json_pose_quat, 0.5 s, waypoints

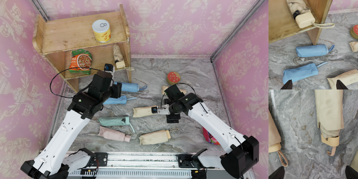R 251 -139 121, 8 14 -99, 99 6 9, 87. L 343 153 290, 69 -22 -69, -20 -97 11, 62. Camera 29 52 894, 43 0 -90, 1 -100 0
{"right": {"position": [0.251, -0.139, 0.121], "rotation": [0.016, -0.682, -0.727, -0.079], "gripper": 0.087}, "left": {"position": [0.343, 0.153, 0.290], "rotation": [0.089, 0.917, -0.070, 0.383], "gripper": 0.062}}

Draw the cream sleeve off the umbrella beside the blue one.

{"right": {"position": [0.108, -0.073, 0.113], "rotation": [-0.067, -0.616, -0.760, -0.198], "gripper": 0.088}, "left": {"position": [0.327, 0.159, 0.298], "rotation": [0.088, 0.890, -0.190, 0.405]}}
